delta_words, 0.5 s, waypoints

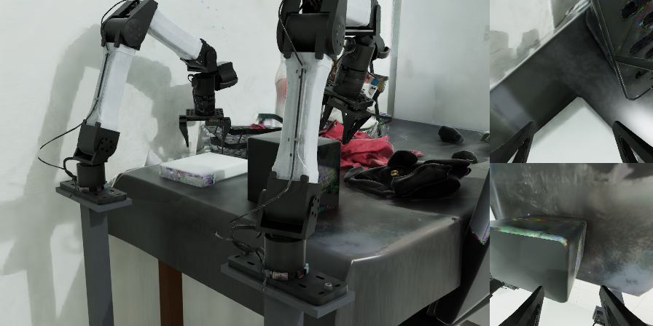R 183 226 1187, -21 95 21, 68 30 -66, 65. L -111 333 1601, -2 98 21, 100 0 9, 95. Camera 401, 0 24 97, 100 0 0

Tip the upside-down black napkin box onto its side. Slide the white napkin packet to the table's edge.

R near 2 tipnear 1 close 1 L right 2 up 2 away 6 tipaway 1 ccw 1 tipleft 1
